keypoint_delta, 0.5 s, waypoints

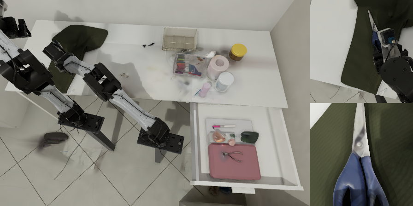R -484 850 635, -33 72 61, 87 -2 49, 48. L -546 558 541, -7 90 43, 98 0 18, 95. Camera 877, 0 91 41, 100 0 0

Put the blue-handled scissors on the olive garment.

R500496501487498494511499507 L500500500
